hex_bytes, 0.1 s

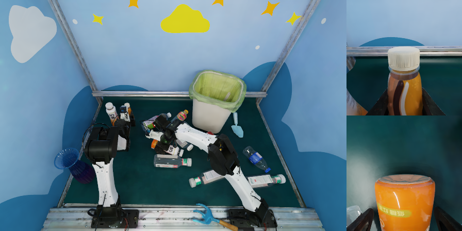R -61 831 458, -33 94 11, 33 0 94, 80. L -267 759 649, -4 7 100, 100 2 4, 36. Camera 862, 1 77 64, 100 -1 0

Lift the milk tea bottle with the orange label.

8008017F88008008001ED7DE80280080A8097FCA47
